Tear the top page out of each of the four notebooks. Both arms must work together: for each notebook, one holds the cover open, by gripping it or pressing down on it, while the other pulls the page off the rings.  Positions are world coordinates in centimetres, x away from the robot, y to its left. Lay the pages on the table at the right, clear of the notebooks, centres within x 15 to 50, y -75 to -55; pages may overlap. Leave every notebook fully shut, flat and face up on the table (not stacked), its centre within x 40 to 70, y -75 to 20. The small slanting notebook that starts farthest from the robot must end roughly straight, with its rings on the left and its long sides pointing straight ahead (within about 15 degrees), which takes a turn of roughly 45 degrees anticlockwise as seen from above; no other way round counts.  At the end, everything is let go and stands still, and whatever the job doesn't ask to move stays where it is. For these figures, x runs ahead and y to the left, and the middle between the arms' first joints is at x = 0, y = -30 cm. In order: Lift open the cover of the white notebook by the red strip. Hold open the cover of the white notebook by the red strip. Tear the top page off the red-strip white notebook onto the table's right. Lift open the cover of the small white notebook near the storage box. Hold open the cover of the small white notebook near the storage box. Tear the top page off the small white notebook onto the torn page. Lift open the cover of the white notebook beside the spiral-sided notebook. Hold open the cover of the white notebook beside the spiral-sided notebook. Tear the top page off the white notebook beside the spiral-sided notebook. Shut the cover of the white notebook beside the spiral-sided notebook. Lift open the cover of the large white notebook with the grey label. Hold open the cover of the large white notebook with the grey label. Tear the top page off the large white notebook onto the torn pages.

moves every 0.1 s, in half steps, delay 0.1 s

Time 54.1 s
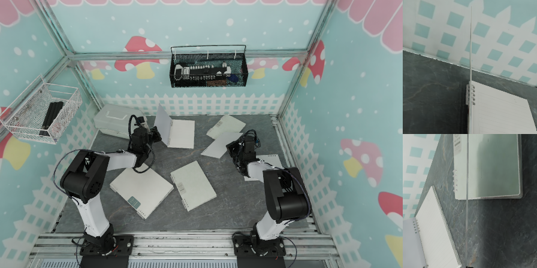C550 R534692392477552582539582459001 L438681417510527596594467499002

R655490409511596502500 L569498560498500527499
R657498404511596502500 L549500552498500509499
R655504399508596500500 L541494546
R640522402504588501500 L535488529504504491499
R624536408502578500500 L535488519506506488499
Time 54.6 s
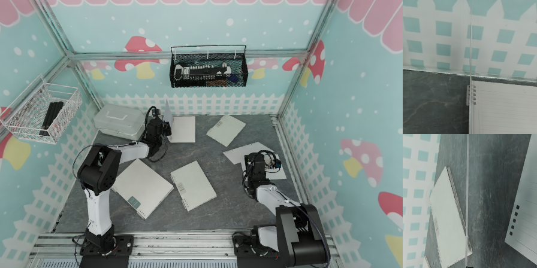C550 R561690373524547585515585449001 L446682427501531595599488502002

R584550438500554500500 L535494510505506487499
R551552464500534502500 L535496510503508487499
R526536488504520501500 L533504511503508485499
R516522498509512502500 L533512509501508485499
R515510501515510503514 L535512508501508485499
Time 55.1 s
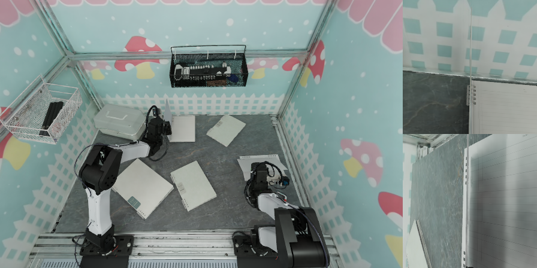C550 R572700363544550575503582443001 L446682427501531595599489503002

R512510499517508502509 L537512508501508485499
R511502502511508502527 L534510506501508485499
R510490508504508501519 L534510506501508485499
R510494506484508500527 L534510506501508485499
R509506502461508501516 L536510506501508485499
